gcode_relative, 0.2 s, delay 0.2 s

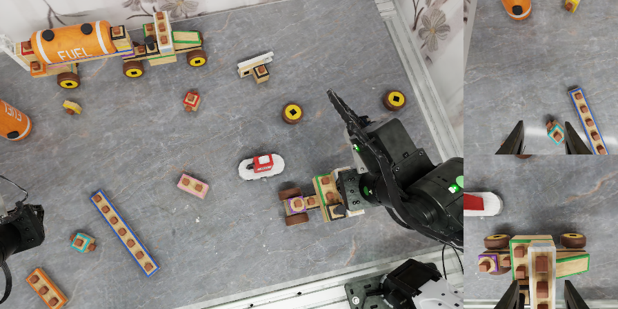R 222 -240 148, 24 1 -97, -2 -100 -1, 47. L 296 359 155, 50 5 -87, 10 -99 0, 43. Camera 162 7 759, 26 -6 -96, -22 -98 0

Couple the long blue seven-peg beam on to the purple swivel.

T1 G91 G1 X3.2 Y-3.7 Z5.8 A1.9 B-5.5 C-0.1 S47.4
T2 G91 G1 X-13.9 Y-22.1 Z-13.2 A-1.9 B3.0 C2.8 S50.7
